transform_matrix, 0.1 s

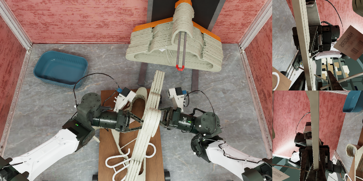R 263 -47 239, 25 96 10, 18 6 -98, 4. L 219 -24 243, -14 -99 -9, -23 -5 97, 39. Camera 10 7 913, 45 -1 -89, -1 -100 1
right matrix: 0.953 0.177 0.245 0.263 -0.259 0.058 0.964 -0.047 0.157 -0.982 0.101 0.239; gripper: 0.004
left matrix: 0.963 -0.232 -0.138 0.219 -0.154 -0.051 -0.987 -0.024 0.222 0.971 -0.085 0.243; gripper: 0.039

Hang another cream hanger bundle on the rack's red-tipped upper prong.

right matrix: 0.949 0.204 0.241 0.262 -0.259 0.068 0.963 -0.048 0.181 -0.977 0.117 0.245; gripper: 0.000
left matrix: 0.967 -0.216 -0.136 0.220 -0.152 -0.061 -0.986 -0.024 0.204 0.975 -0.092 0.239; gripper: 0.040
